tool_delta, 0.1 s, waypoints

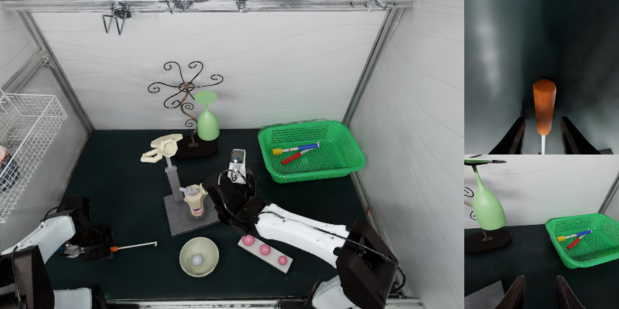R 27 637 482, 18 28 94, 98 -6 -16, 35. L -396 859 331, 15 98 12, -18 -9 98, 43. Camera 878, 0 76 65, 100 0 0

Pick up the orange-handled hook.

R494468462498513482499 L500500500499501499501
